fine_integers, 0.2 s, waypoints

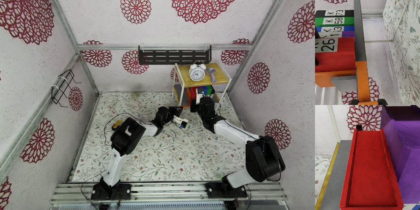R 460 -181 227, 94 8 -33, 9 -100 1, 30. L 443 -99 156, 61 -78 -11, -6 9 -99, 18. Camera -122 64 880, 64 -1 -77, -2 -100 0
45950,-18093,22718,-25252,-1235,-17948,2972,44260,-9913,15557,-6678,19508,-17428,1819

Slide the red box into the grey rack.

45971,-17964,22380,-25257,-1276,-17869,2186,44275,-9928,15557,-6672,19505,-17426,296
